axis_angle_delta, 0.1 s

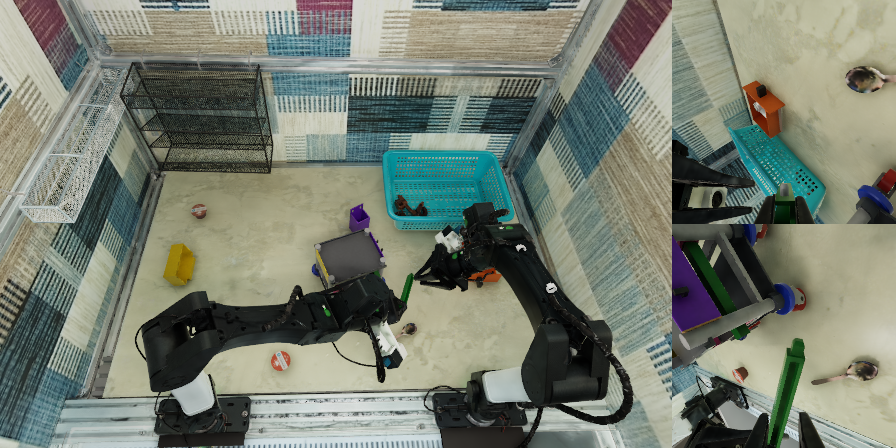R 252 -185 161, 9 62 -78, -27 -74 -62, 18. L 188 -128 147, 35 -73 -59, 6 65 -76, 11. Camera -168 33 982, 57 -3 -82, -2 -100 1

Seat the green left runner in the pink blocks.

right position: 1.0 0.8 0.3; rotation: 0.24 -0.82 0.52 15.3; gripper: 1.8
left position: -1.6 1.3 0.9; rotation: 0.80 0.60 -0.07 10.3; gripper: 0.0
